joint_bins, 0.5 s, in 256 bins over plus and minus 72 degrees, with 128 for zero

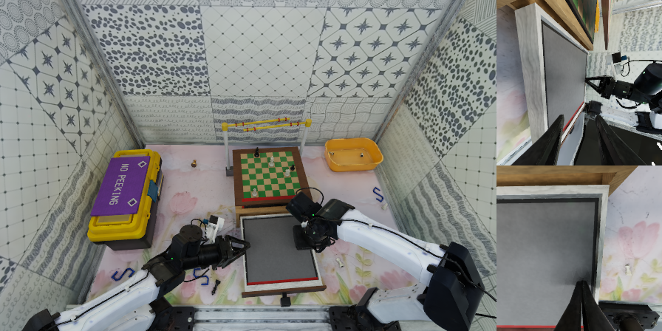R joints 42 80 58 -60 6 38, 201 -142 115, 14 2 -99, 7 -100 -1, 0. L joints -41 48 15 8 28 -72, 165 59 157, 29 -89 -35, 5 -35 93, 43. Camera -99 49 879, 63 -1 -78, 0 -100 1

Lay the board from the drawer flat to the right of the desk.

128 128 128 129 128 128 1 127 127 129 126 127 128 132
